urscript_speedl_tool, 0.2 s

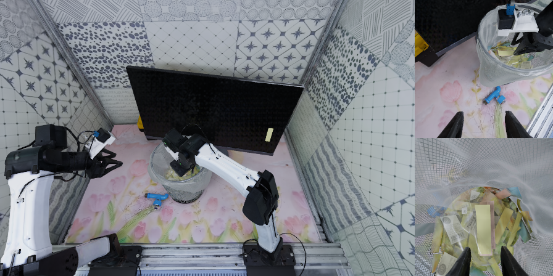R -116 681 398, -25 93 26, 71 -1 70, 34. L -332 544 350, 54 69 48, 67 -1 -74, 45. Camera 888, -1 77 63, 100 2 0

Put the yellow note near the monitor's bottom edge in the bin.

speedl(in_tool([0.054, 0.009, -0.205, -0.06, 0.29, 0.12]), a=5) # right
rq_move(156) # right
speedl(in_tool([0.000, 0.000, 0.000, 0.00, 0.00, 0.00]), a=5) # left
rq_move(124) # left
